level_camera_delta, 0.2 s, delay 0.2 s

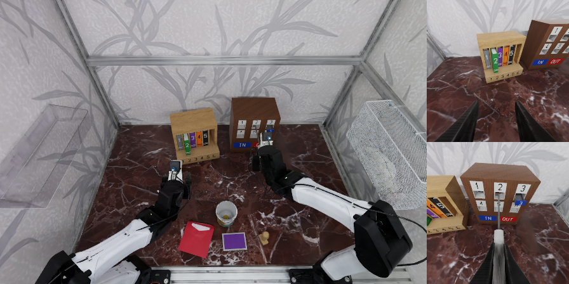R 190 698 530, -1 44 90, 100 -4 4, 15. L -122 717 436, 7 35 94, 100 0 -7, 57. Camera 889, 0 77 64, 100 0 0

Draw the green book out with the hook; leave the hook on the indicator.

R533506442498504500485 L500500500500500500501
